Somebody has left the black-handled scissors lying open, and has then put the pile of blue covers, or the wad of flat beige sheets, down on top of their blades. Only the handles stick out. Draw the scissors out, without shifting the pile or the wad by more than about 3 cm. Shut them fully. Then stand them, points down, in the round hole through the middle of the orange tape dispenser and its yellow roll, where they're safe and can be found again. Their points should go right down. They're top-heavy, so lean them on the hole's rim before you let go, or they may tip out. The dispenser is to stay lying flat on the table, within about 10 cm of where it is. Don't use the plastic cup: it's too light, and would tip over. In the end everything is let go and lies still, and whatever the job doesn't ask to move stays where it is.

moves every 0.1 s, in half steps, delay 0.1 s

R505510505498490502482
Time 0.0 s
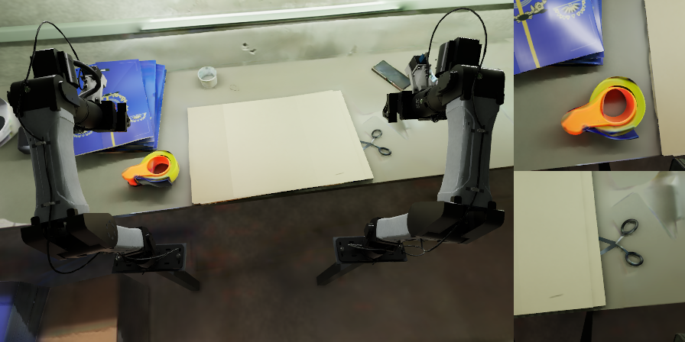C562 R597655367499588547600499504093 L410657361499590544600499503092

R510520510496480503482
R514536520496464503491
R514544528496452503500
R513546532498442500500
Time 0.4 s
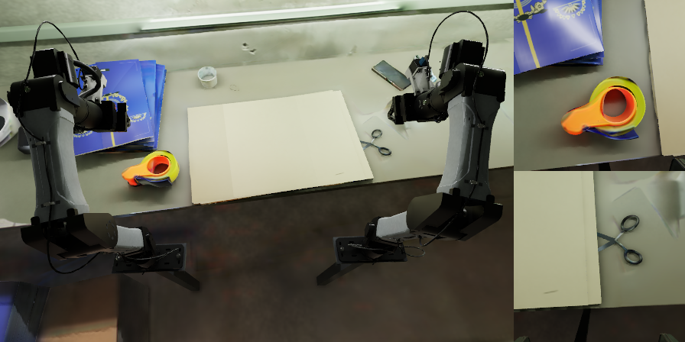C562 R600660368495590543599500511075 L410657361499590544600499503092

R511546534500438500500
R513546534502434500500
R513546536504434501500
R515548536504434501500
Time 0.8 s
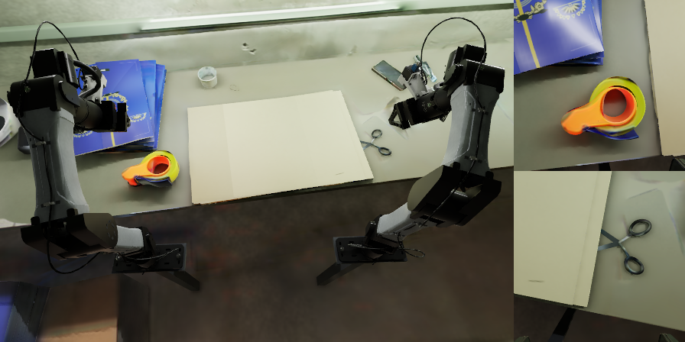C562 R605669372484592535593502536075 L410657361499590544600499503092

R516548538506434501500
R518546537508436498500
R520542539510436498500
R523538542512436498500
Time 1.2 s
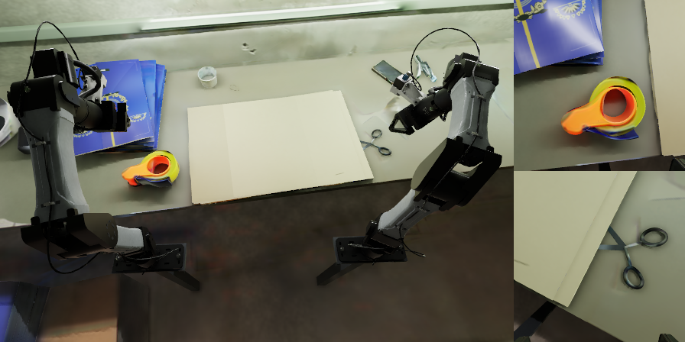C562 R608680376474593525579506561075 L410657361499590544600499503092

R525536544512436498500
R525538542512438498500
R526542540512438498500
R526544540510440500500
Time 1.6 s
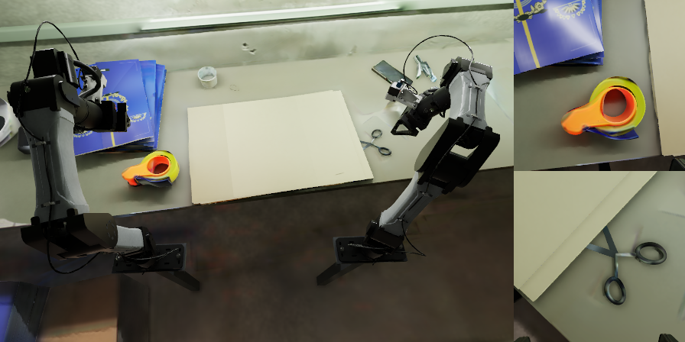C562 R613690382469594516558506581075 L410657361499590544600499503092

R528548539510440498500
R530548537510442498500
R527542531509448496500
R526534527509456496500
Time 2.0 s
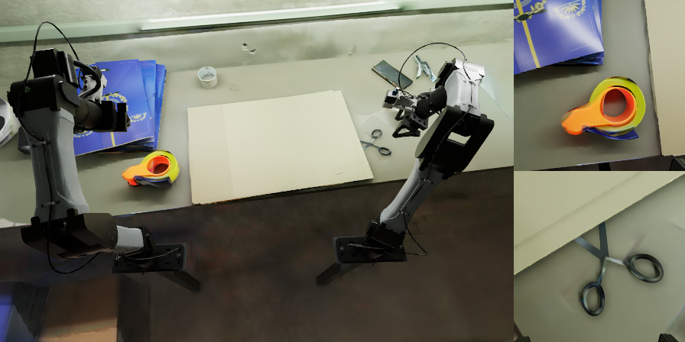C562 R617702388465593506531506595075 L410657361499590544600499503092

R520516518507470496500
R517512515508474498500
R517510515506478499500
R518514517506480499500
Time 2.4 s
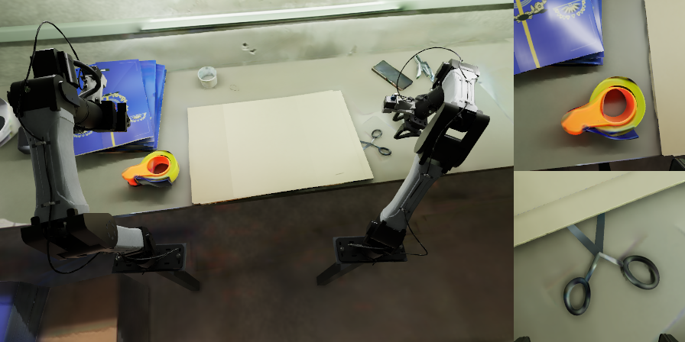C562 R619705389465594503519504598075 L410657361499590544600499503092

R515514515504482499500
R513512514504484499500
R513510514506484499500
R513510512504486499500
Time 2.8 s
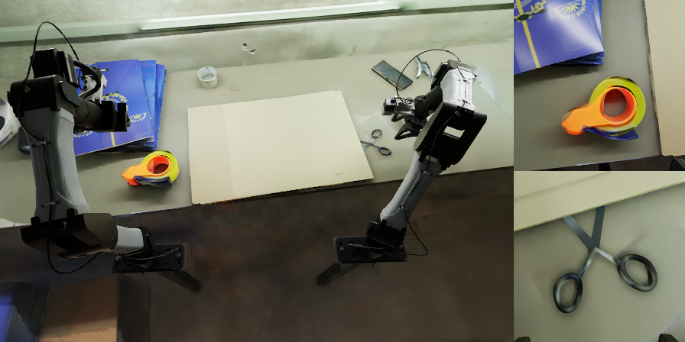C562 R621708391465594500511504599075 L410657361499590544600499503092

R513510512504486499500
R512506510504490499500
R508500509504492499500
R507496507504494499500
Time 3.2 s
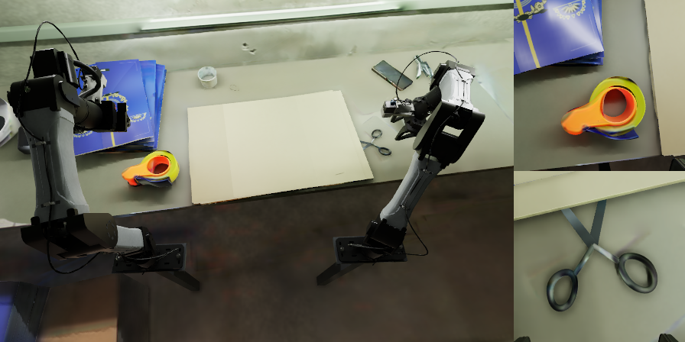C562 R622710392465594499506504600075 L410657361499590544600499503092

R507496507
R506496507
R506496507
R503498505
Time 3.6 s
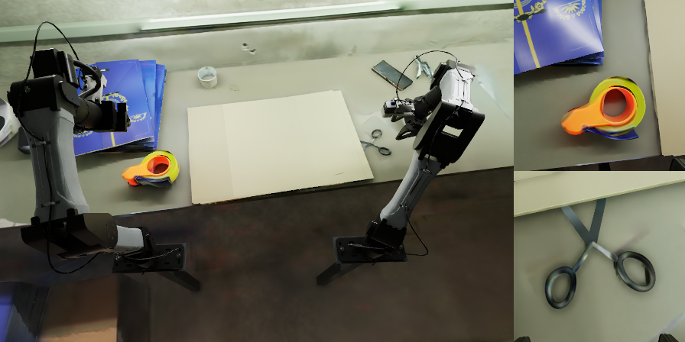C562 R622710392466594499504503600075 L410657361499590544600499503092

hold
hold
hold
hold
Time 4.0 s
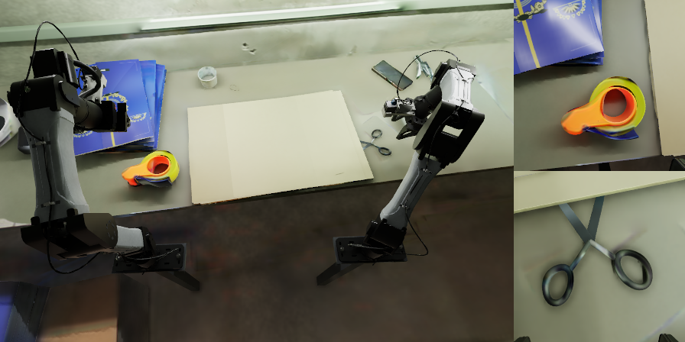C562 R622710392466594499504502600075 L410657361499590544600499503092

hold
R489518498500494500500
R478536494500488500500
R478534492498488502500
R476534491498490502500
R475534497500490500500
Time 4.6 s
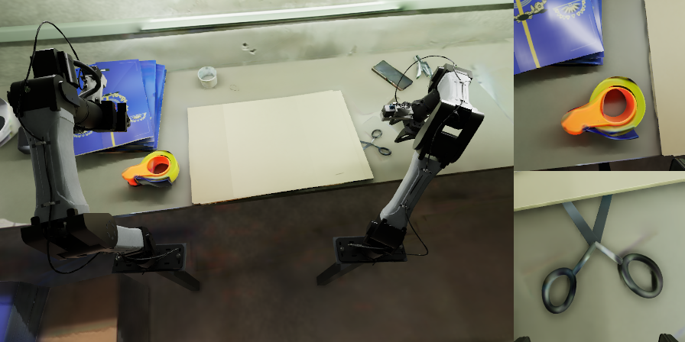C562 R622714391465594498501503600075 L410657361499590544600499503092

R470538494500490500500
R474524495500492500500
R480518494
R485516497
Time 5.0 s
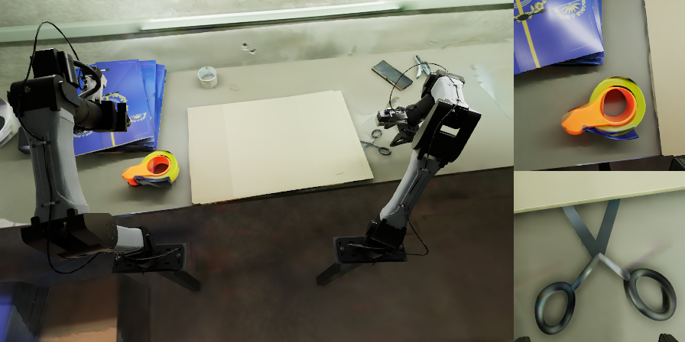C562 R620719391465594496498503600075 L410657361499590544600499503092

R483516495
R483516495
R481516496
R481514496
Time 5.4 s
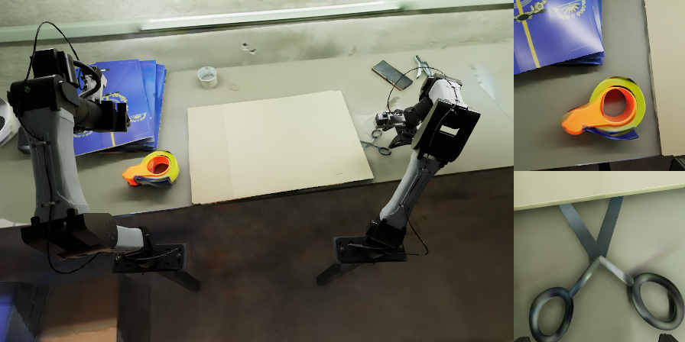C562 R619722391465594496498503600075 L410657361499590544600499503092

R483512495
R485506497
R485502499
R485500499
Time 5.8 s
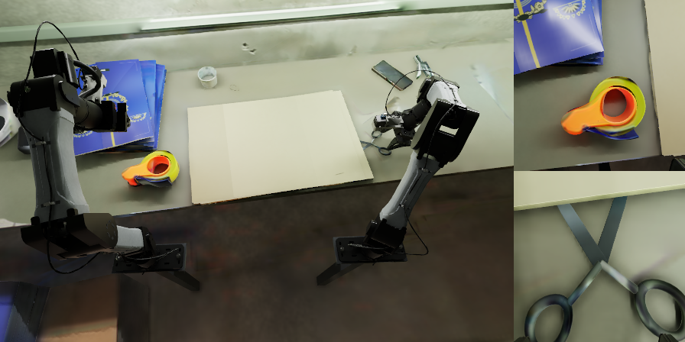C562 R619724390465594496497503600075 L410657361499590544600499503092

R485500499
R485500499
R487500498
R489496498
R496492501
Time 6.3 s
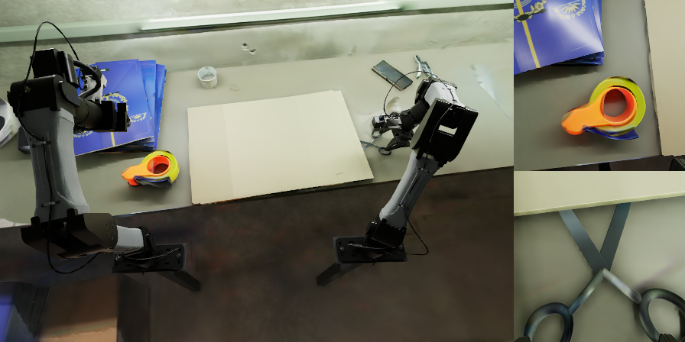C562 R617725390465593495496504600075 L410657361499590544600499503092

R498490502
R500488502
R500488502
R500490502
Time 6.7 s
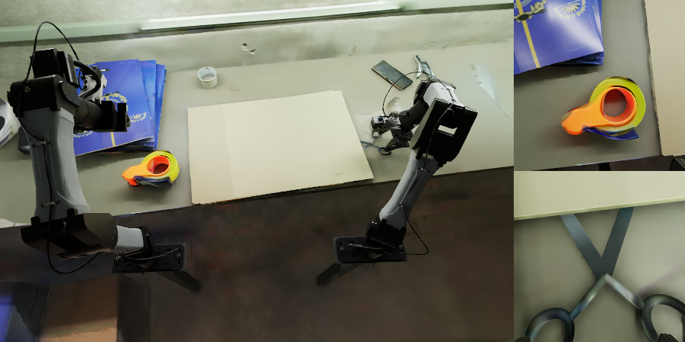C562 R617725390465594495496503600075 L410657361499590544600499503092

R500494502
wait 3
R501502506
R500502512
R501510514
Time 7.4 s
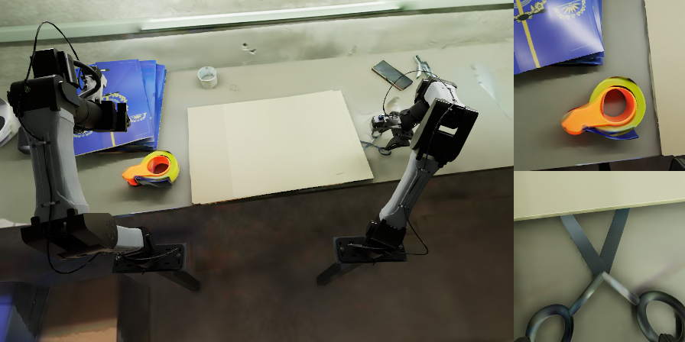C562 R617724390465594496496502600075 L410657361499590544600499503092

R503516516
R504524511
R504530507
R502534502
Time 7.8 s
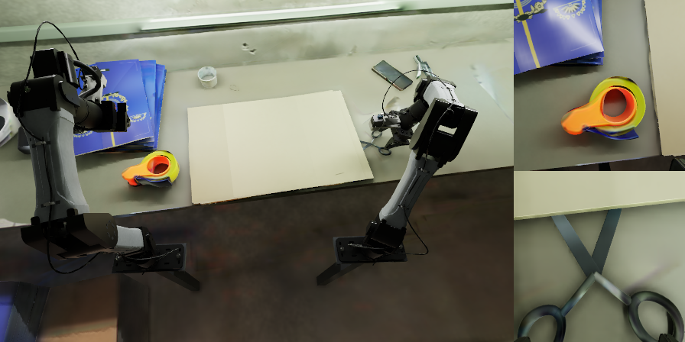C562 R617724392466594498496500600075 L410657361499590544600499503092

R500540498495500503500
R496540493493500504500
R496544491491500504500
R496546491491500504500
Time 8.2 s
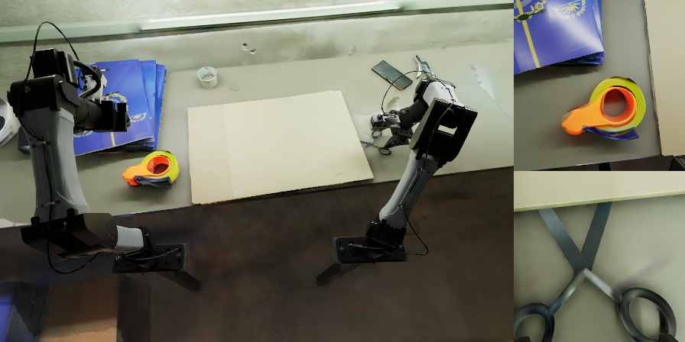C562 R618725393467595500496498600075 L410657361499590544600499503092

R496544491491500504500
R496542489489500504500
R496540489489500504500
R496540491489500504500
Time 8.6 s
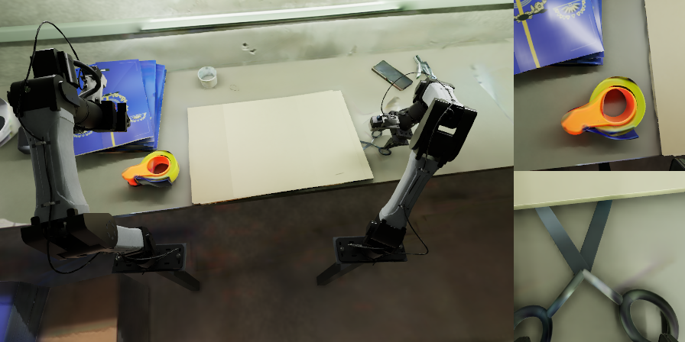C562 R618726393467595501496498600075 L410657361499590544600499503092

R496538491489500504500
R496538491489500504500
R499528494493500504500
R504518497
R504518497
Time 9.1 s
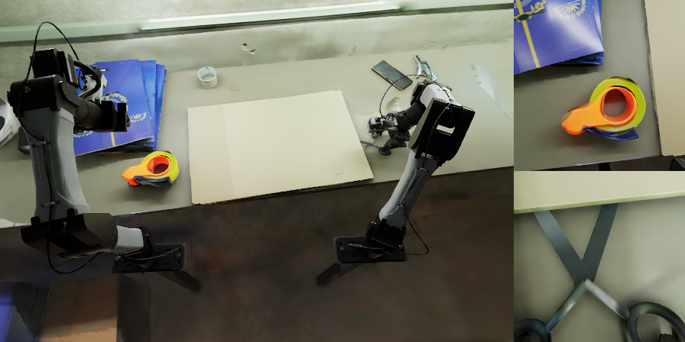C562 R617729393466594498495500600075 L410657361499590544600499503092

R503516495
R503516495
R503516495
R503516495
R503516495
R503516493
R503516493
R503516493
R507504494
R513494495
R526494499498506500500
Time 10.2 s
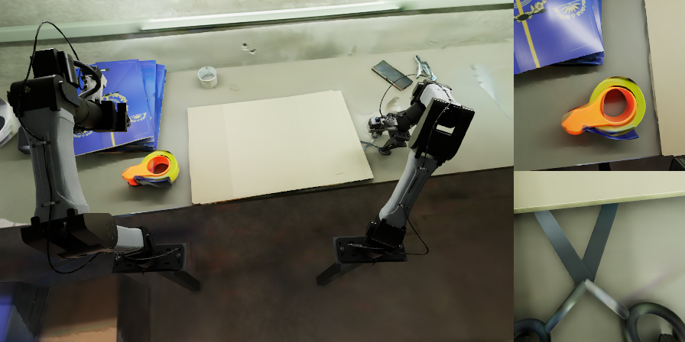C562 R617729393465594497495501600075 L410657361499590544600499503092

R537496501500510498500
R557496501500516498491
R576494501501520496491
R596496501501524494495
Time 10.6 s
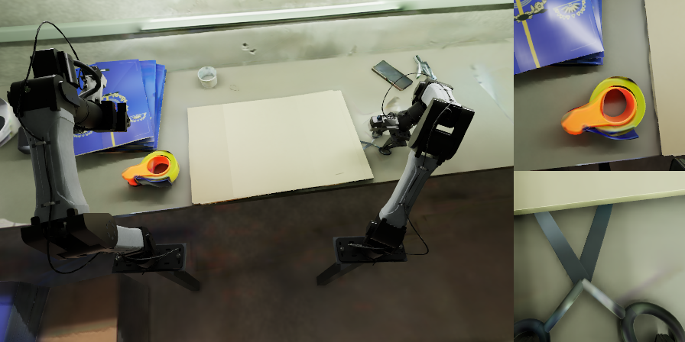C562 R617729393461592497498502600069 L410657361499590544600499503092

R602496500500526490500
R589498498499520486500
R589502496499520484500
R589504494497518484500
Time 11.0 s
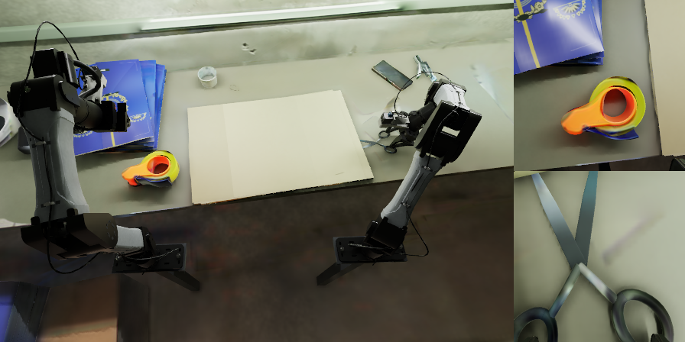C562 R624727394458591501506502600066 L410657361499590544600499503092

R586506493496518482500
R576506491497516484500
R560504492497510486500
R536496497498506492500
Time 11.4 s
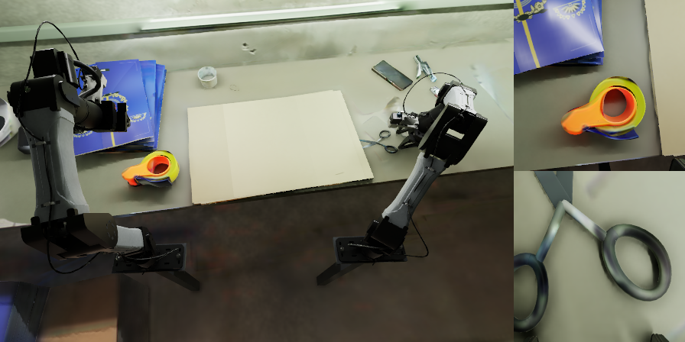C562 R634729394462593503514502599066 L410657361499590544600499503092

R528496498499504494500
R524496497499504494500
R513496495499504496500
R505496495
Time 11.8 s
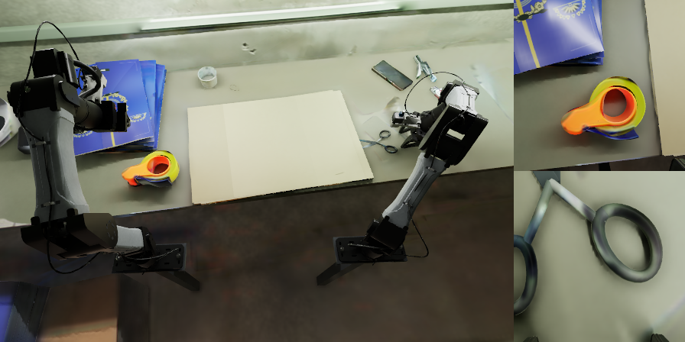C562 R636729394464593504515502599066 L410657361499590544600499503092

R503498495
R500502492
R502506491
R504512491
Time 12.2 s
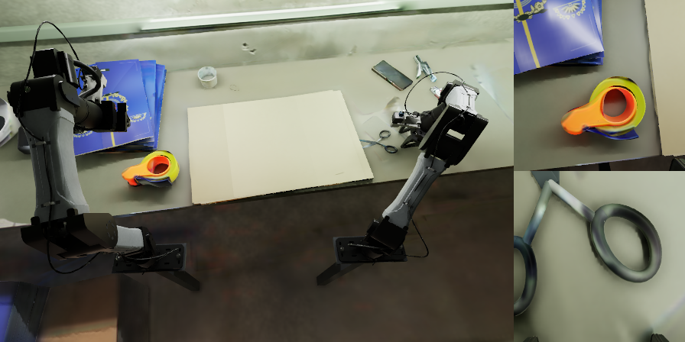C562 R636729394464593504516502599066 L410657361499590544600499503092

R504510491
R504510489
R504510489
R504510489
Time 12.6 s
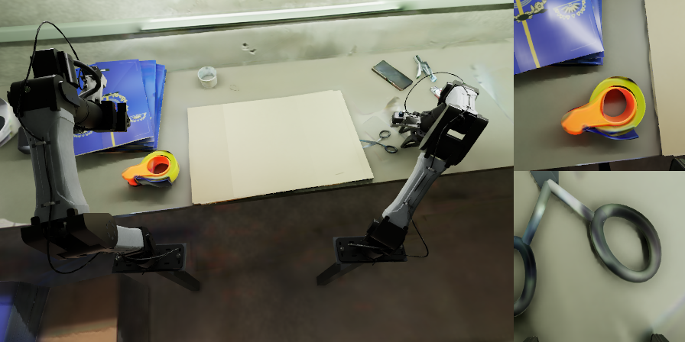C562 R636729394464593505516501599066 L410657361499590544600499503092

R504510491
R504510491
R504510491
R504510489
R504510491
R504510491
R504510491
R504510489
R504510489
R501500494
R500492500
R491478498496498493500
R483466497497494486500
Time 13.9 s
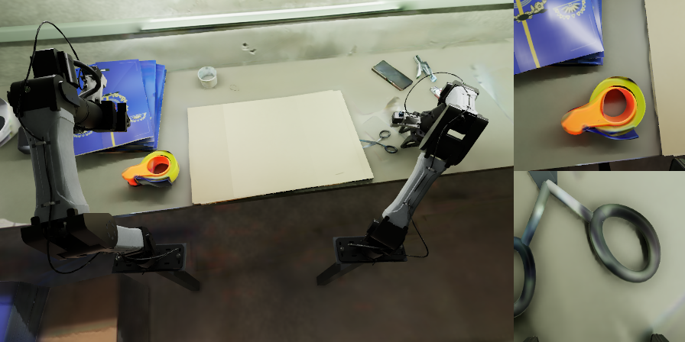C562 R636729394465593505517501599066 L410657361499590544600499503092

R468464494496486480500
R457464490498480478500
R470464494500484482500
R476466493503486483500
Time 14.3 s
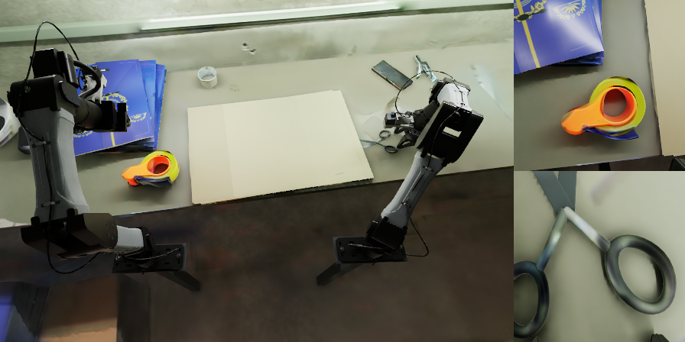C562 R632728394471596499510505599066 L410657361499590544600499503092

R474468493505486487500
R468468492504484489500
R470470494503486493500
R474472495505486495500
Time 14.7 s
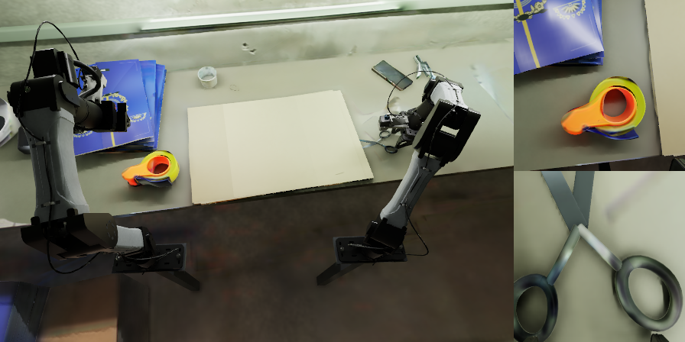C562 R630728393479598497505504600066 L410657361499590544600499503092

R470474494505486495500
R464474493505482495500
R460476492504480497500
R458478492504480499500
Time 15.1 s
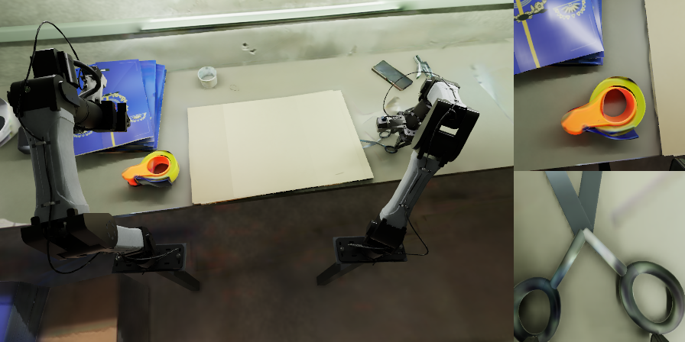C562 R628728393484599497502504600066 L410657361499590544600499503092

R466478495504484499500
R473480495504486501500
R477480497503488504500
R477480497503490504500
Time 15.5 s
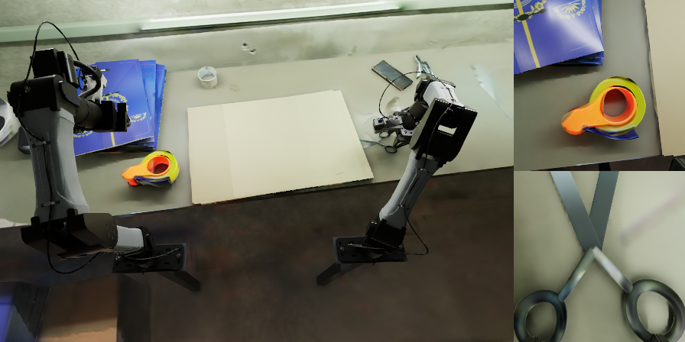C562 R627727392486599496498504600066 L410657361499590544600499503092

R477480497503490504500
R477480497503490505500
R481480498503492505500
R495478503507498503500
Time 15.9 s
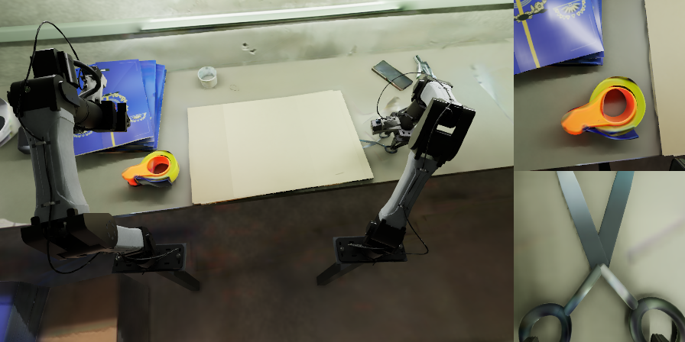C562 R624728392485599494494505600066 L410657361499590544600499503092

R507478505508502498500
R509480504505502497500
R509486504
R509494502
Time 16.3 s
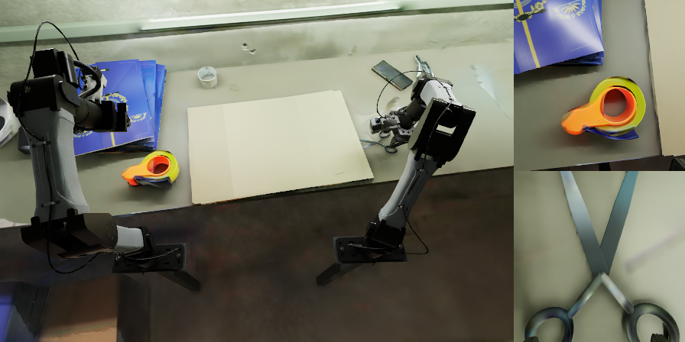C562 R622725392484599496493503600066 L410657361499590544600499503092

R507498503
R505498503
R505498503
R505498503
R505498503
R505498503
R505498503
R505498503
R505498503
R504498501
hold
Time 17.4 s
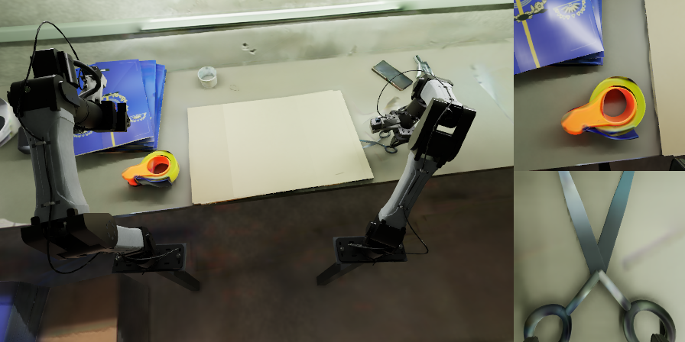C562 R622725392484599497493502600066 L410657361499590544600499503092

hold
R503506495502502500500
R502512491
R500518488
R494524483
R493530483
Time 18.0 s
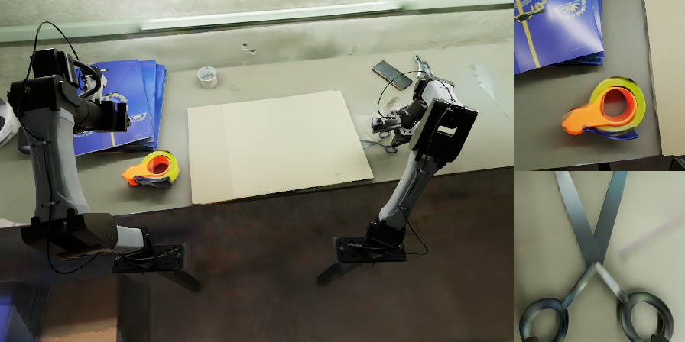C562 R624725393485599499494500600066 L410657361499590544600499503092

R491530484
R491530484
R493530485
R493526485
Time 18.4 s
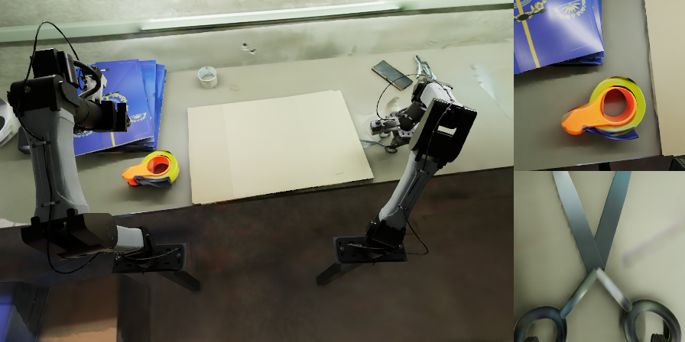C562 R624727392486599500494500600066 L410657361499590544600499503092

R493524485495500503500
R497522486495500505500
R501520485495502505500
R510520488495504505491
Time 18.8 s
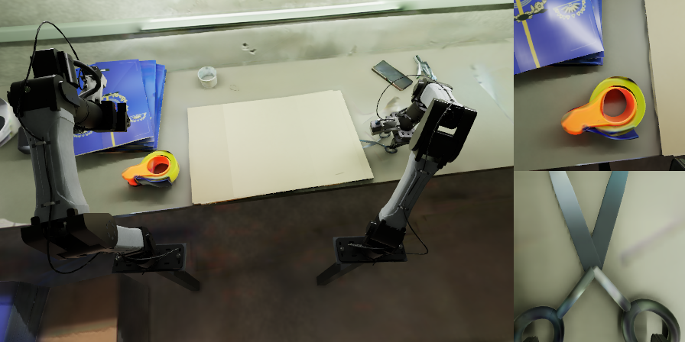C562 R624728393486599500494499600066 L410657361499590544600499503092

R514520489495504505491
R521520494497506505495
R530522496496508503500
R532524496495508505500
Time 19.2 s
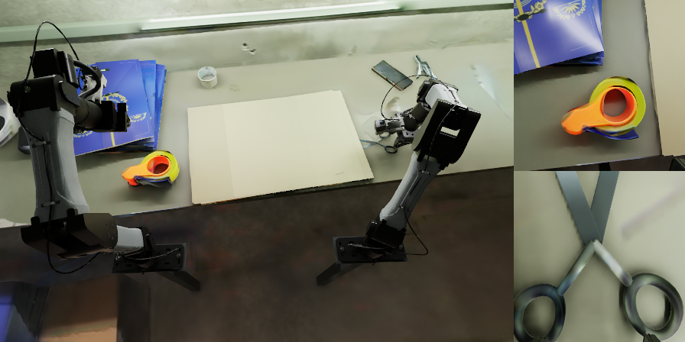C562 R628727392486599502498497600057 L410657361499590544600499503092

R532530496493508506500
R527536491489508508500
R522540489489508508500
R512538489489504508500
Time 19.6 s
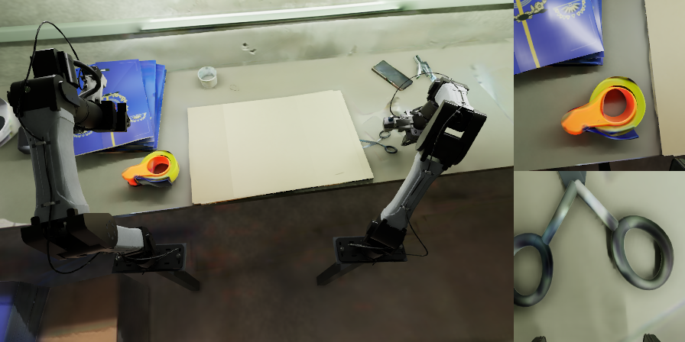C562 R635725393487599505503496600057 L410657361499590544600499503092

R504536491489504508500
R502536491491504508500
R498536492491502508500
R496534491489502508500
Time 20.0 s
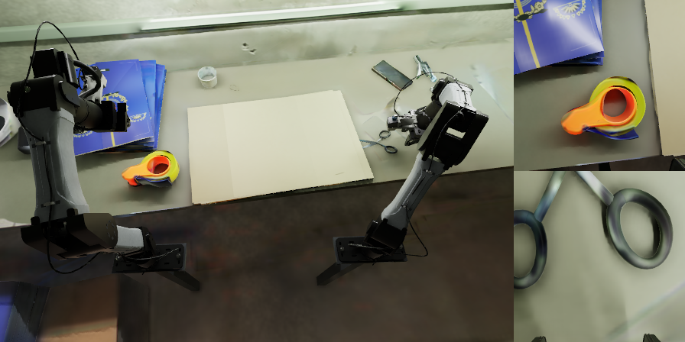C562 R638725394488599505505496600057 L410657361499590544600499503092

R488534490489500508500
R480534490489500508500
R480536490489500508500
R478538490489500508500
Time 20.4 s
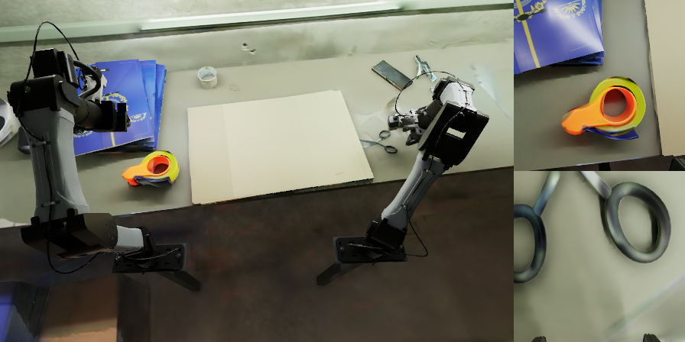C562 R639725394487599505506496600057 L410657361499590544600499503092

R479540488489502508500
R479544488489502508500
R479548488489502508500
R479548486489500508500
R478548484487500509500
R478546484487500509500
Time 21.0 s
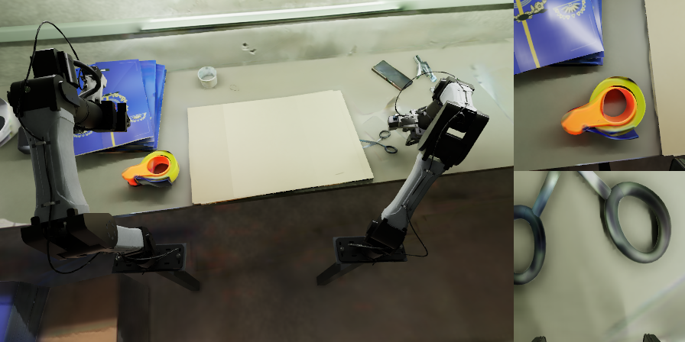C562 R639725394487599505506496600057 L410657361499590544600499503092

R479546486489500508500
R479546486489500508500
R478546484489500508500
R481538487489500508500
R484528493493500506500
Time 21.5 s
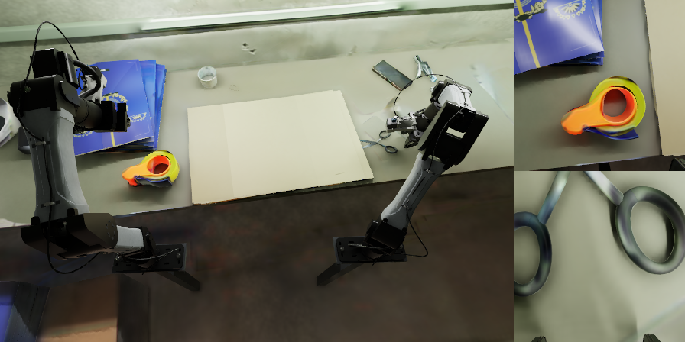C562 R637728392486599502507499600057 L410657361499590544600499503092

R489512498
R491510498
R491510498
R491510498
R491510498
R491510498
R491510498
R491510498
R491510498
R491510498
R491510498
R496498499
R498488500
R486474501498494500500
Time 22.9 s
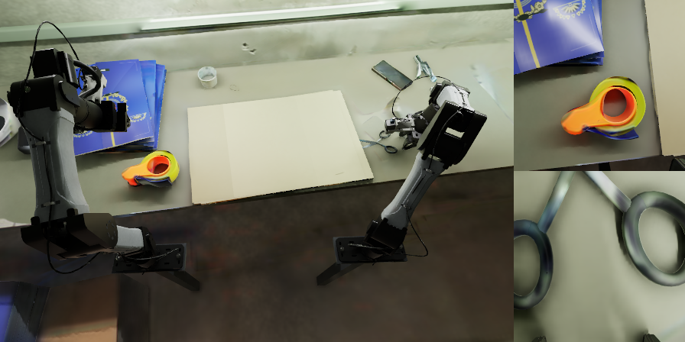C562 R637729392485599501507501600057 L410657361499590544600499503092

R472462502499490496500
R464464505502486491500
R464464503504486489500
R471466498506488489500
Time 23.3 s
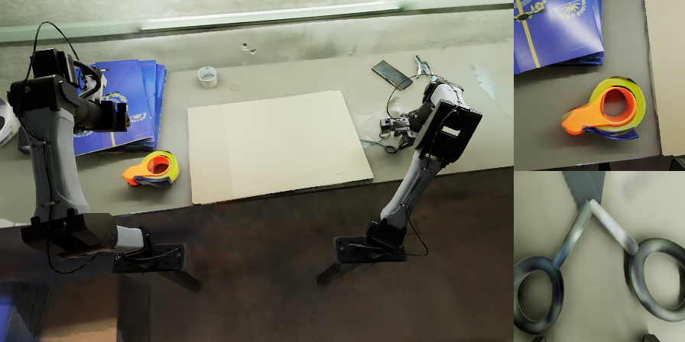C562 R632729391485599496502504600057 L410657361499590544600499503092

R476468501507492494500
R472472502508492498500
R470474504508490498500
R470476502506490499500
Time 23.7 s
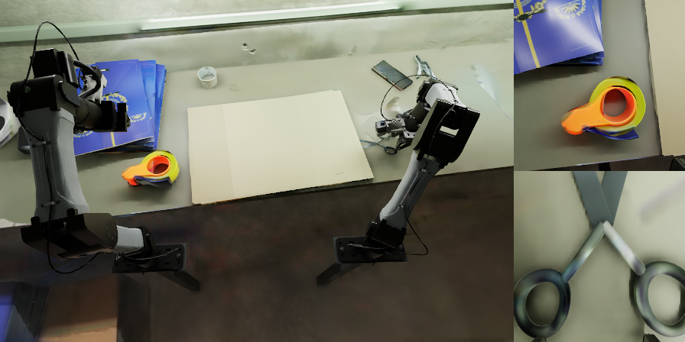C562 R629728390490599495499504600057 L410657361499590544600499503092

R472478504506490501500
R468480504506490501500
R467480507508488500500
R467482507507490503500
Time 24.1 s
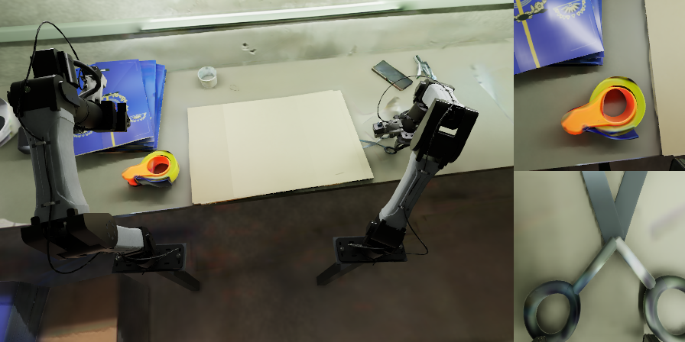C562 R628728389492600495496505600057 L410657361499590544600499503092

R471480508507490505500
R479480508507494505500
R481480508507494505500
R481480508507494505500
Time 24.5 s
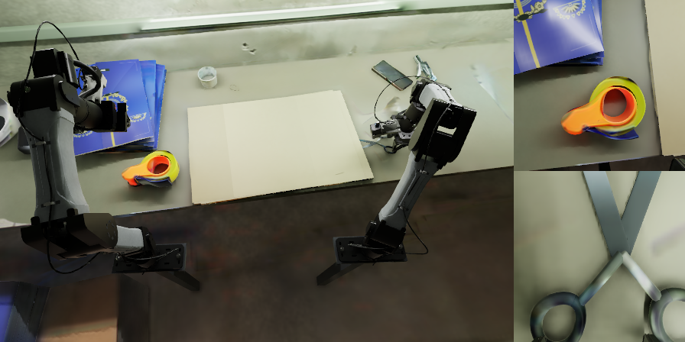C562 R626728389493600494495505600057 L410657361499590544600499503092

R481480508507494505500
R483480507509494504500
R493482507509496502500
R507482505506500499500
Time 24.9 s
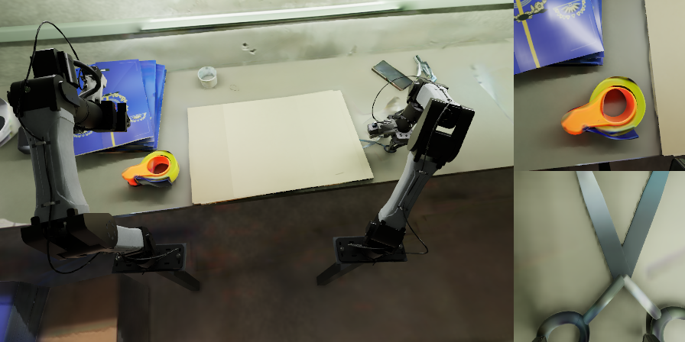C562 R622728390490599495492504600057 L410657361499590544600499503092

R513486503
R515492501
R515494501
R513494502
R511494502
